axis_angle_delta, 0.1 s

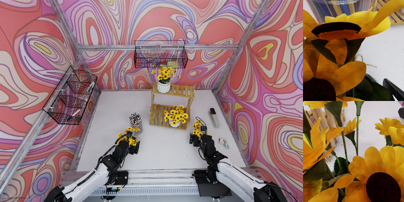R 250 -271 62, 85 -4 -53, -5 -100 0, 93. L 216 190 64, 78 -30 -54, -36 -93 0, 93. Camera -115 60 897, 63 -1 -77, -1 -100 0

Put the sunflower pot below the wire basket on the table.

right position: 0.0 0.0 0.0; rotation: -0.47 0.87 -0.17 0.1; gripper: 9.3
left position: 0.0 0.0 0.0; rotation: -0.76 0.03 0.65 0.1; gripper: 9.3
